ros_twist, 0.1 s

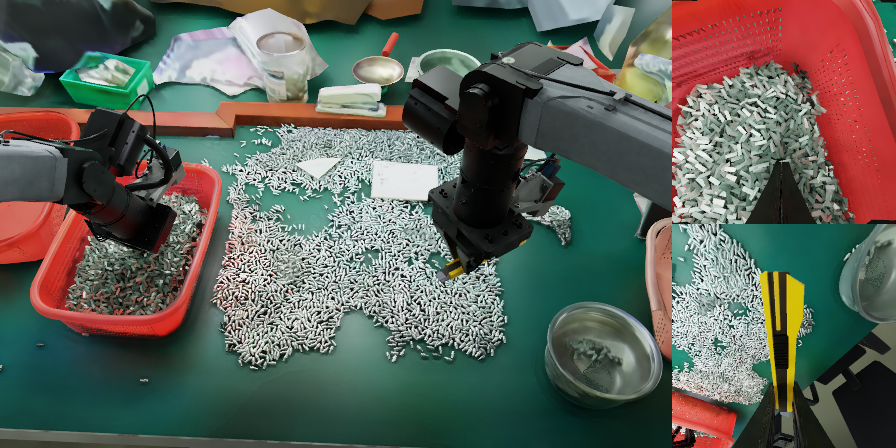R 299 -128 148, -1 0 -100, -83 -56 1, 18. L 400 293 39, 36 -13 -92, -33 -94 0, 3. Camera -116 -3 687, 65 4 -76, 5 -100 -1

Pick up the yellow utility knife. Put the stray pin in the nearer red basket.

right_twist: {linear: {x: 0.000, y: 0.000, z: 0.000}, angular: {x: 0.00, y: 0.00, z: 0.00}}
right_gripper: {position: 0.000}
left_twist: {linear: {x: 0.000, y: 0.000, z: 0.000}, angular: {x: 0.00, y: 0.00, z: 0.00}}
left_gripper: {position: 0.000}
